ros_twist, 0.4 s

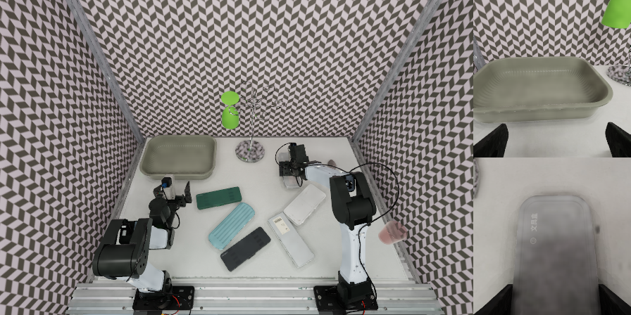R 536 -194 21, 62 4 -79, 4 -100 -1, 78. L 381 303 121, 99 -6 -13, -6 -100 2, 93. Camera -117 57 897, 63 0 -77, 0 -100 0

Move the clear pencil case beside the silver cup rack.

right_twist: {linear: {x: -0.001, y: 0.001, z: -0.001}, angular: {x: -0.01, y: 0.00, z: 0.00}}
right_gripper: {position: 0.092}
left_twist: {linear: {x: 0.000, y: 0.000, z: 0.000}, angular: {x: 0.00, y: 0.00, z: 0.00}}
left_gripper: {position: 0.093}
